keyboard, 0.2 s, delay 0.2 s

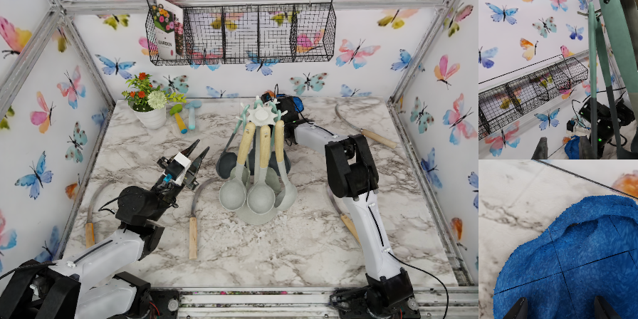R 88 813 723, -32 65 69, 89 -4 46, 54. L -102 530 400, 61 -33 72, 79 38 -49, 22. Camera 835, -2 83 56, 100 2 0

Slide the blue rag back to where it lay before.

R> d7 f1 s5 q3
